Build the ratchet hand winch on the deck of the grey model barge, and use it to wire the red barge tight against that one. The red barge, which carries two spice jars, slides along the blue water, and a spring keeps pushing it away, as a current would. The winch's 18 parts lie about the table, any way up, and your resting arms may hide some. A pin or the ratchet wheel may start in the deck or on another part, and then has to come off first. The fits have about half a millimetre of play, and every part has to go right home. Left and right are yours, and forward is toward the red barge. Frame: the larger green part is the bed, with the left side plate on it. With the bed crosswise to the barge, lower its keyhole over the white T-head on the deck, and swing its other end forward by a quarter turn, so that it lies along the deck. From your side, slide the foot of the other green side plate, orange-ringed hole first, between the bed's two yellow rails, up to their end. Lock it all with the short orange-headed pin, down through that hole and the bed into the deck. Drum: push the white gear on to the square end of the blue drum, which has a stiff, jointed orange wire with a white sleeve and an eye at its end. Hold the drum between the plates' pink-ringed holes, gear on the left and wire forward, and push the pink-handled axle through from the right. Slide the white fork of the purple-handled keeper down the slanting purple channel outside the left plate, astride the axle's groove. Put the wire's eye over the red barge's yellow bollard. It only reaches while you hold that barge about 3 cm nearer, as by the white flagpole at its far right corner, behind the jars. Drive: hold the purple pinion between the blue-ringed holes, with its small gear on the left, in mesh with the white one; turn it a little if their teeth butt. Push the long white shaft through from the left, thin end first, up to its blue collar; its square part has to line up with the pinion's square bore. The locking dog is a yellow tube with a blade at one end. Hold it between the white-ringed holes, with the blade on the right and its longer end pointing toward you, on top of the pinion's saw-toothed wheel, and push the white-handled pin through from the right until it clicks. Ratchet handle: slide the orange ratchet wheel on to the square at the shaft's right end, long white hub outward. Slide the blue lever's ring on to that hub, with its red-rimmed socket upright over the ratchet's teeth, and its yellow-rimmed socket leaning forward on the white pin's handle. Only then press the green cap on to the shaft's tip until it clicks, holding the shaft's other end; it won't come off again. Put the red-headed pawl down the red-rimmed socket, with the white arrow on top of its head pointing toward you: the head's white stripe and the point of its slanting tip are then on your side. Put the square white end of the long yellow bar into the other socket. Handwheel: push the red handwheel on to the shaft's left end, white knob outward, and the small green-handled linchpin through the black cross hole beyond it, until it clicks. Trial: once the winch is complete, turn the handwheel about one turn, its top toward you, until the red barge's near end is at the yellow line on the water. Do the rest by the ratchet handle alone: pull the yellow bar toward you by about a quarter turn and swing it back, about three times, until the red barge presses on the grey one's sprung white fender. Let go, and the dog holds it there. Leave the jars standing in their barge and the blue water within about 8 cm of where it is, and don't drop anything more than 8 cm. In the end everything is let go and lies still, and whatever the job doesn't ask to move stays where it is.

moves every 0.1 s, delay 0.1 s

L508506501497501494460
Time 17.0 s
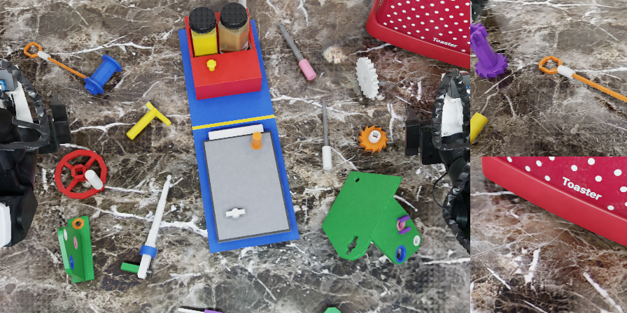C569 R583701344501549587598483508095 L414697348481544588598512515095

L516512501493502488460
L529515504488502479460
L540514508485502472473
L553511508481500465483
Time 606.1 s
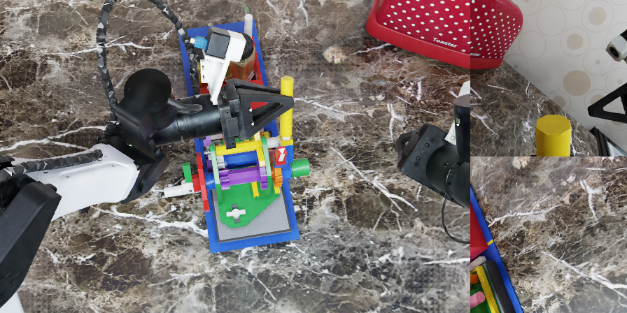C569 R559670316483577561585543469030 L519668333598499520515437424015

hold
hold
hold
L501501497
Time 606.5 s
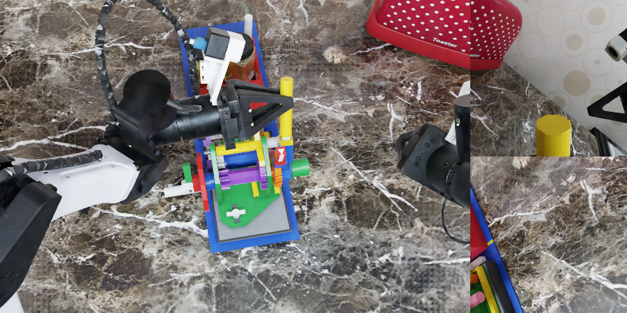C569 R559670316483577561585543469030 L519668333598498520514437423015

L503502494502500500490
L503503492504500500490
L503502492505500501490
L504499490511500502490
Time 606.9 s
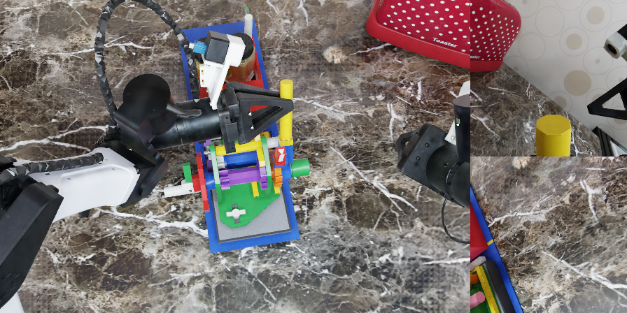C569 R559670316483577561585543469030 L519668332598498520515440421015

L505498488515499504490
L506495481525499506490
L507494477533498507490
L508495470542497508490
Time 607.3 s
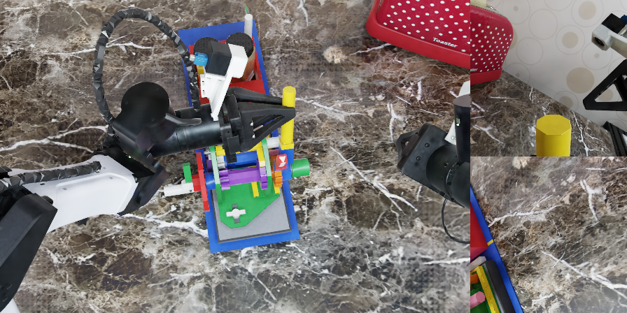C569 R559670316483577561585543469030 L520665327598496519516456411015

L508496466547496509490
L509501464551495510490
L509505464552495510490
L508510466551494509490
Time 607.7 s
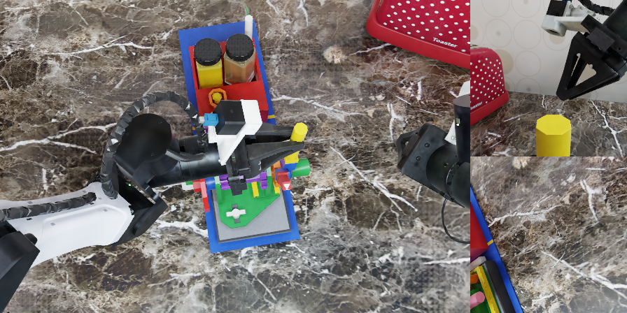C569 R559670316483577561585543469030 L522662314599494516516505401015

L507513469549494508490
L507516475543494507490
L506517480538494506490
L505516487530494505490
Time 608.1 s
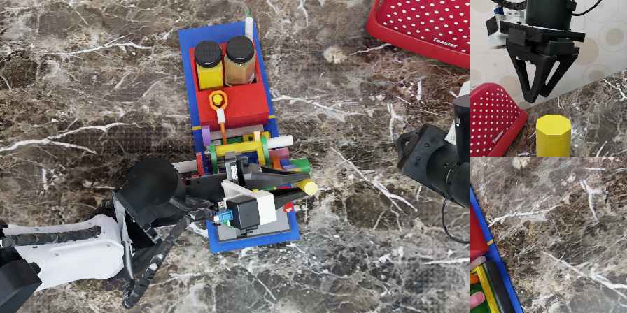C569 R559670316483577561585543469030 L524666301599495513513553416015

L504516492523495504490
L504513497515495502490
L503511500509495502490
L502507504502496501490
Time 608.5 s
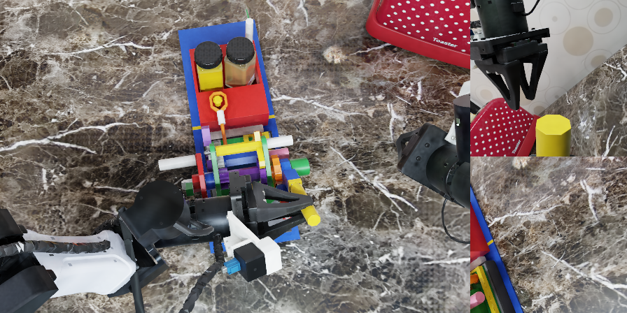C569 R559670316483577561585543469030 L525671296599496511510574434015

L502506506496496501490
L501503510488496500490
L500501514482497499490
L499496519471497498490
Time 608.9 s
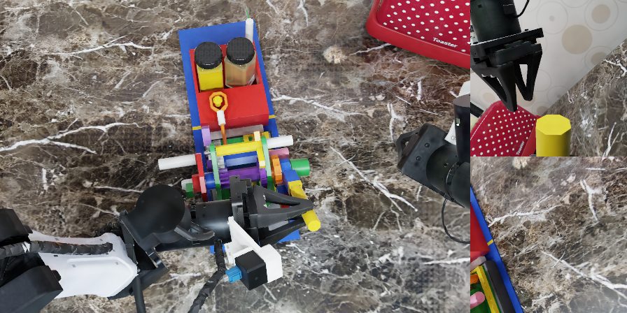C569 R559670316483577561585543469030 L525672295599497511510576436015

L499493523461498498490
L498488529450499496490
L497486534442500496490
L496488540437501495490
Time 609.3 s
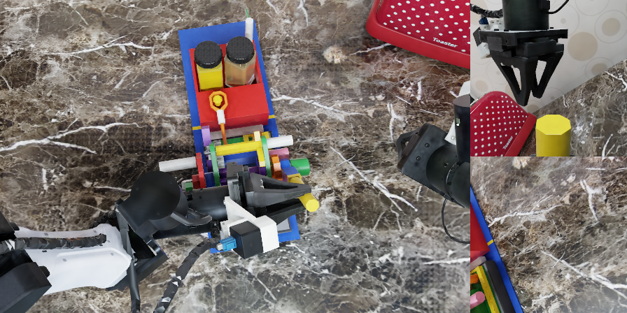C569 R559670316483577561585543469030 L524667300599494512513557419015

L496491544434501494490
L495496546434501494490
L495503547434501494490
L496508543439501494490
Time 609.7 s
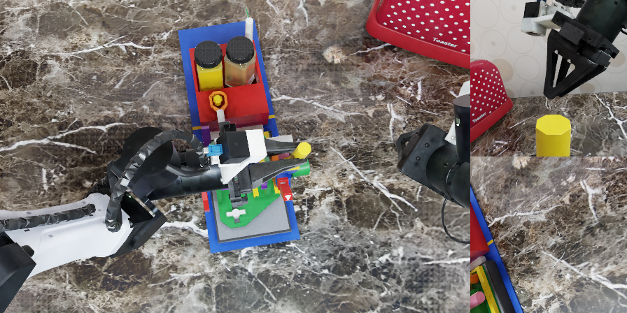C569 R559670316483577561585543469030 L522662313599494515515508402015

L496512540444501494490
L497515533452501495490
L498516529459501496490
L499515522467501497490
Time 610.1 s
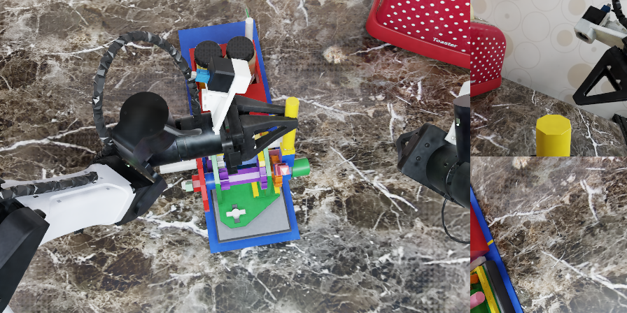C569 R559670316483577561585543469030 L520664325598495519516462409015

L499514517474501498490
L500512512481501499490
L501510509485501500490
L501508506489502500490
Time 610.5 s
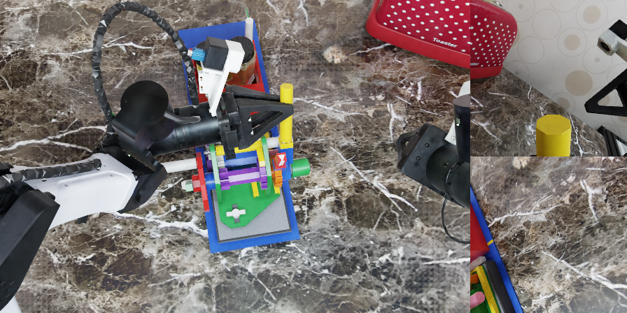C569 R559670316483577561585543469030 L519667330598497521515444418015

L502507504491502500490
L502506503493502500490
L502506502494502500490
L502506502495502500490
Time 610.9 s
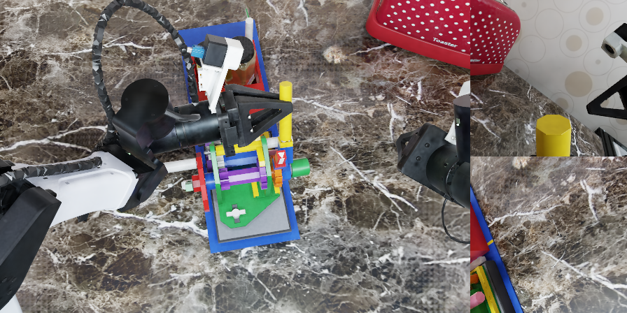C569 R559670316483577561585543469030 L519667331598497521515441421015

L502505502495502500490
L502505501496502501490
L502504499497501501490
L502503499
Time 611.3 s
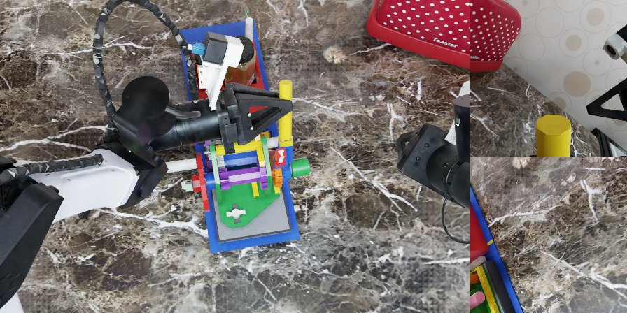C569 R559670316483577561585543469030 L519668332598497520515438423015

L501503499
L501503499
L501503498
L501502498
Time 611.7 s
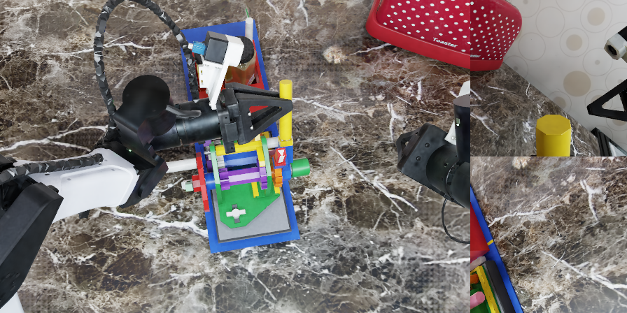C569 R559670316483577561585543469030 L519668332598498520515438423015

L501502498
L501502498
L501501498
L501501498
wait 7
L502500497503500500490
L502499495506500501490
L503497492513500502490
L504495489518499503490
L504492482527498505490
L505491477535497507490
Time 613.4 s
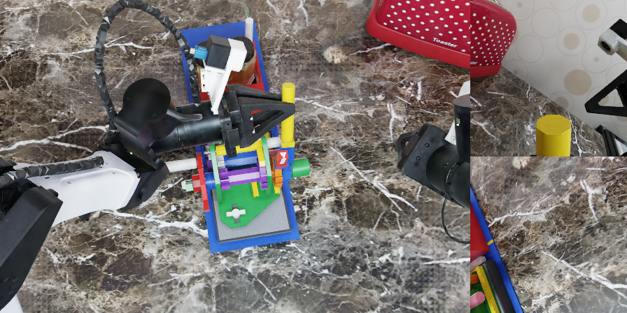C569 R559670316483577561585543469030 L520666330598496520515447416015

L505492470544497508490
L506493467550496509490
L506498464554495510490
L506502464555494510490
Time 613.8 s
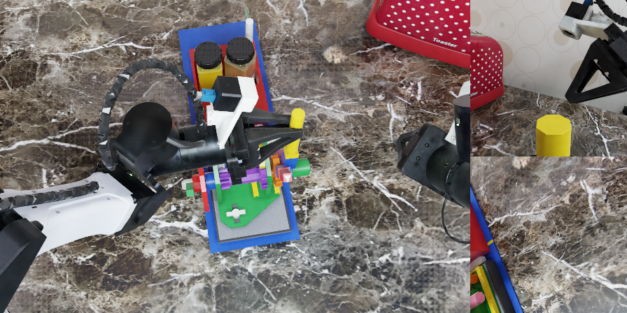C569 R559670316483577561585543469030 L522662319598494517517488402015

L506508466554494509490
L505511469551494508490
L504514475545494507490
L503515480540494506490
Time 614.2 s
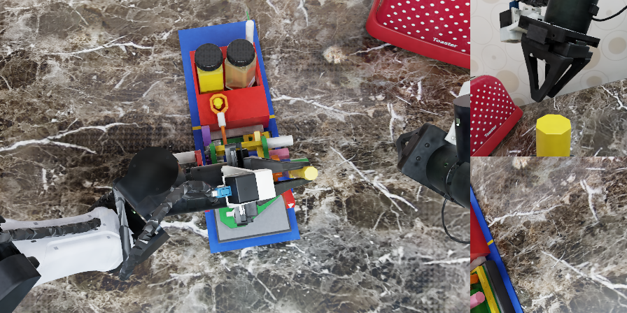C569 R559670316483577561585543469030 L524665304599494513515542411015

L502514488531494504490
L501514492525495503490
L501511497517495502490
L500508501511495502490
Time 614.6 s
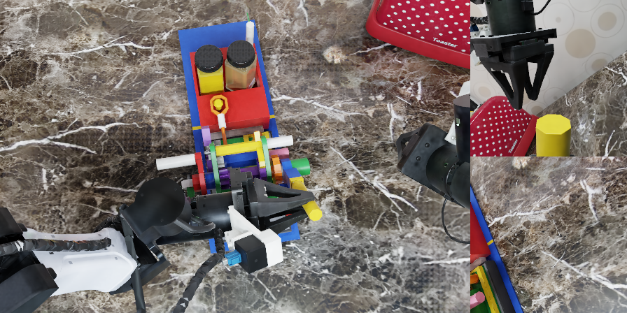C569 R559670316483577561585543469030 L525670296599495512511571431015

L500505504503495501490
L499504506497496500490
L498501511489496500490
L497499514483497499490
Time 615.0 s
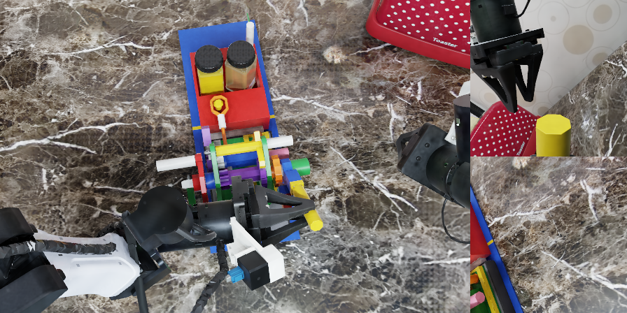C569 R559670316483577561585543469030 L526672295599496512511577437015

L496494519472498499490
L495491523462498498490
L494487531451499497490
L493486536443499496490
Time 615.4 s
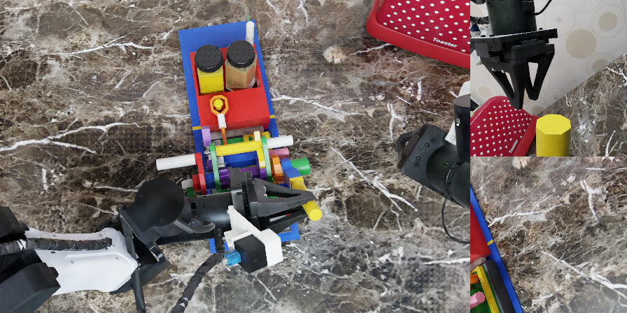C569 R559670316483577561585543469030 L525669298599495512513566426015

L492487543437500495490
L492490547434500495490
L491496549434500494490
L491501549435500494490
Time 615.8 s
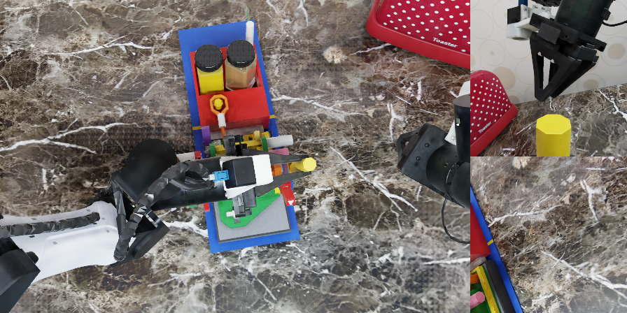C569 R559670316483577561585543469030 L523663309599494514515522404015

L491506546440500494490
L491510542444500495490
L492513535453500495490
L493514530459500496490
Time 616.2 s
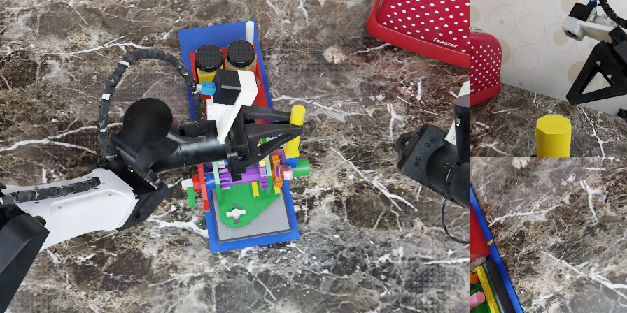C569 R559670316483577561585543469030 L521663323598495517515471405015

L494513522468500497490
L495512517475500498490
L496509512482501499490
L497508509487501499490
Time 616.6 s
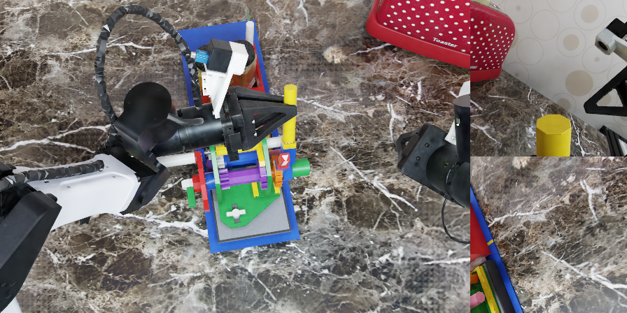C569 R559670316483577561585543469030 L520666330598496521515446417015

L497506505491501500490
L498504503494502500490
L498504502496502500490
L498503502496502500490
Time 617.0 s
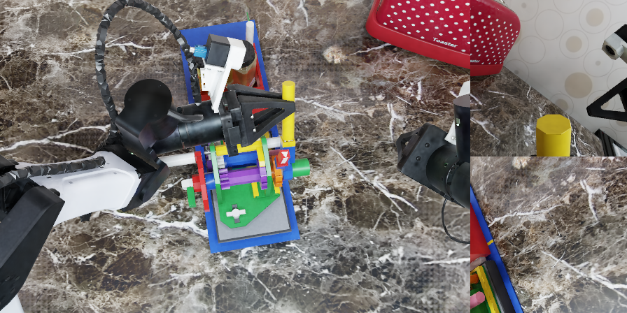C569 R559670316483577561585543469030 L520667331598497521515441421015

L498503501497502500490
L498503501497502501490
L498503501497502501490
L498503501497502501490
L498503501497502500490
L498503500497502500490
L498502501497502500490
L498503500498502501490
L498503500498502501490
L498503500498502501490
L499502499500502501490
L500501497503502502490
L501499494509501503490
L502497490515501504490
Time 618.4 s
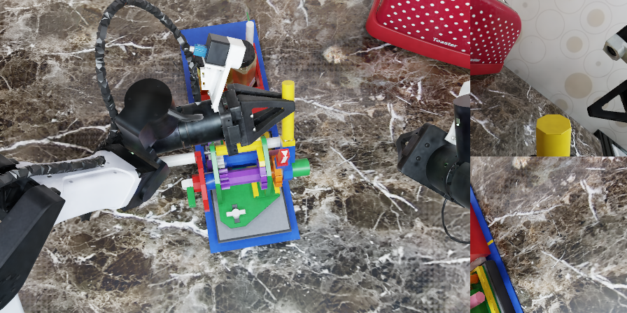C569 R559670316483577561585543469030 L520668331598497522515440421015

L503494483524500505490
L502492479531499507490
L503492473539498508490
L504494469544497509490
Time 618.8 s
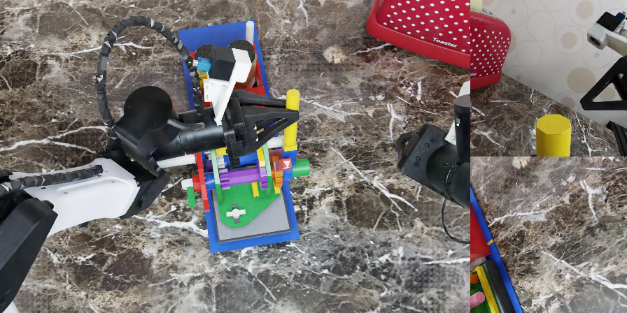C569 R559670316483577561585543469030 L521664326598495519516461409015

L504498468544497509490
L504501469542497508490
L503504474536497507490
L503506479530497506490
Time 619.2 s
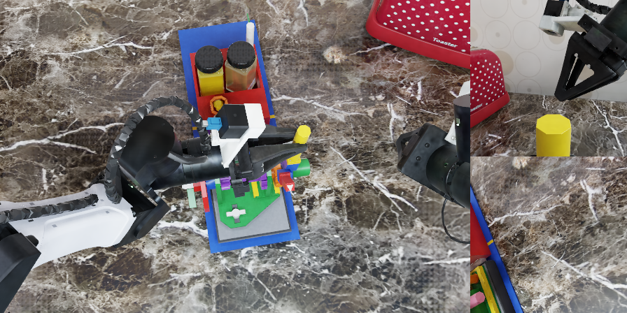C569 R559670316483577561585543469030 L523662314598494516517505402015

L502507485522496505490
L501507490516496504490
L500506494510497503490
L500506498505497503490
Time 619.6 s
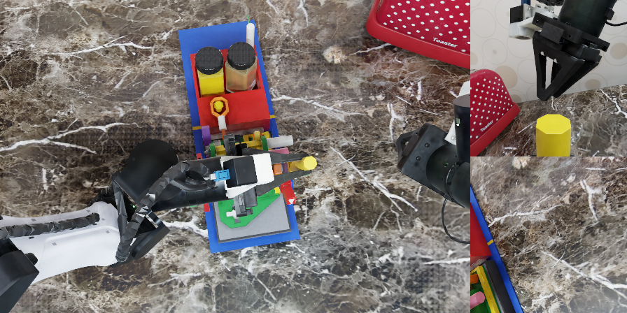C569 R559670316483577561585543469030 L524663308599494515516530406015

L498504503497497502490
L497504508492497501490
L496502513484498500490
L496501516477499499490
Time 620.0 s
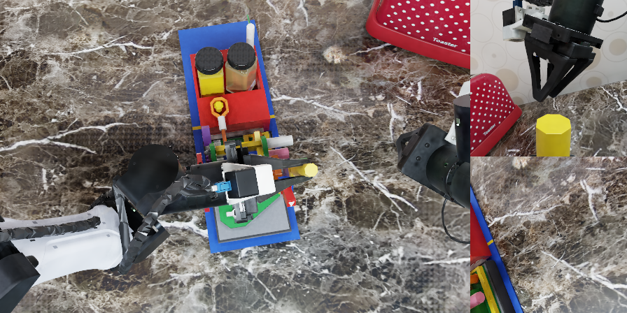C569 R559670316483577561585543469030 L524664307599494514515534407015

L495500524466499498490
L494500530458500497490
L493502536451501495490
L492505539447501494490
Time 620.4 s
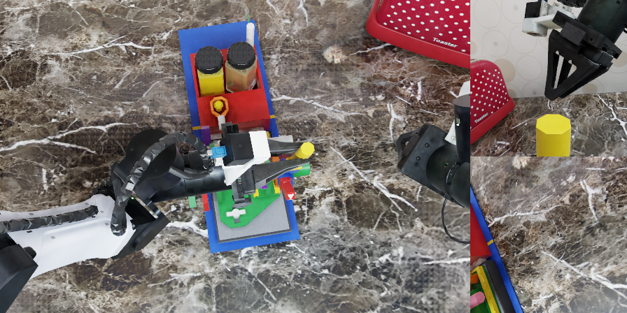C569 R559670316483577561585543469030 L523662313599494516517511402015

L492508539448501494490
L492511537451501495490
L493512531458501496490
L494513526464501496490
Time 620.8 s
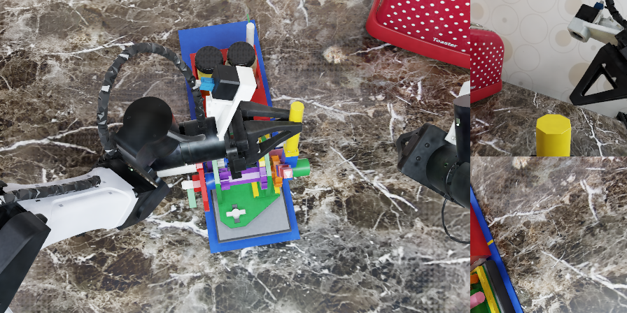C569 R559670316483577561585543469030 L521664324598495518516468407015

L494512520471501497490
L495511515477501498490
L496508510484501499490
L497507508489501500490
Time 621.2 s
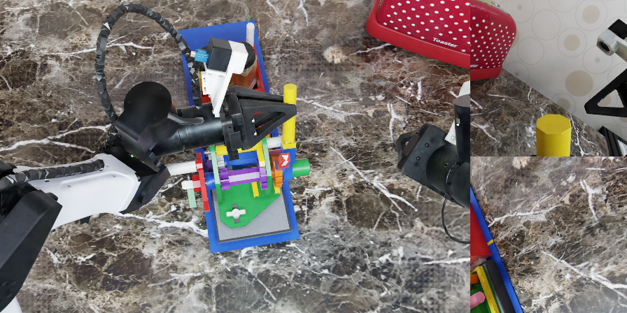C569 R559670316483577561585543469030 L520667330598496521515445418015

L497505505492502500490
L498504503494502500490
L498503502496502500490
L498503501497502500490
